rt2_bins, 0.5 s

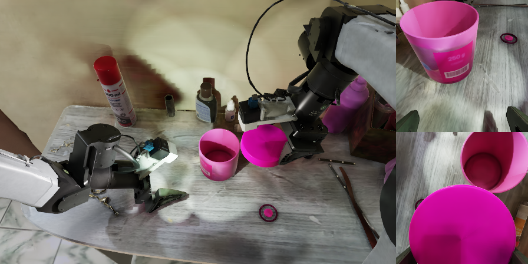R 310 -227 135, -12 34 -93, 96 26 -3, 88. L 270 -27 44, 26 -85 -46, -96 -29 1, 92. Camera 3 -113 595, 57 7 -82, 7 -100 -4

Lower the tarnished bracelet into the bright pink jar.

0 112 80 132 128 128 72 124 110 157 141 188 128 92 0
